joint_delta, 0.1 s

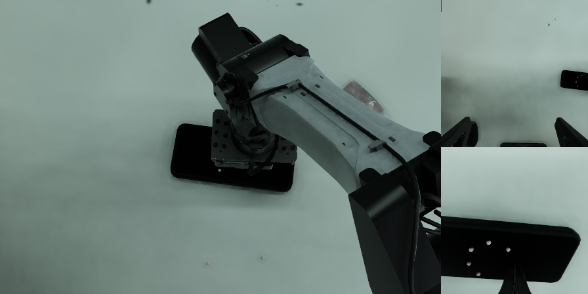R joints 33 114 78 -55 -1 32, 299 -37 30, -2 0 -100, 0 -100 0, 2. L joints 14 77 97 -85 6 12, 270 278 308, 45 0 -89, 1 -100 0, 95. Camera 49 -6 790, 33 1 -94, 4 -100 0

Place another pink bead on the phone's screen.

R499501505501504501498
